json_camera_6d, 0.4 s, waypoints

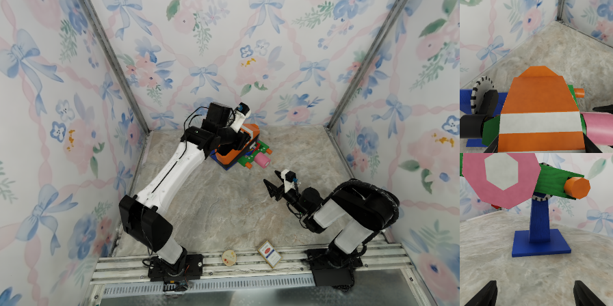R 182 106 828, -62 -61 49, 78 -48 40, 66. L 46 -71 722, 57 -12 82, 72 54 -42, 58. Camera 859, 1 -62 -78
{"right": {"position": [0.182, 0.106, 0.828], "rotation": [0.011, -0.629, -0.777, 0.782, -0.479, 0.399], "gripper": 0.066}, "left": {"position": [0.046, -0.071, 0.722], "rotation": [0.393, -0.831, -0.394, 0.724, 0.543, -0.424], "gripper": 0.058}}

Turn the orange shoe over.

{"right": {"position": [0.182, 0.104, 0.826], "rotation": [0.019, -0.619, -0.785, 0.780, -0.482, 0.399], "gripper": 0.066}, "left": {"position": [0.050, -0.075, 0.721], "rotation": [0.389, -0.824, -0.413, 0.713, 0.553, -0.431], "gripper": 0.017}}
